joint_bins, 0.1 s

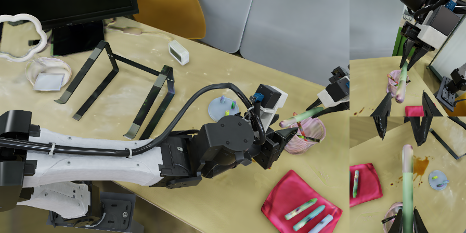R joints 35 95 88 -68 -39 -81, 224 -114 218, -19 63 -75, 87 47 17, 14. L joints -75 84 49 22 -17 -22, 167 -29 249, 54 -82 -20, -76 -57 31, 41. Camera -75 148 695, 48 8 -87, 9 -100 -4

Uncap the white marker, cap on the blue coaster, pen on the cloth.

128 127 127 129 128 128 0 128 128 128 128 128 128 118
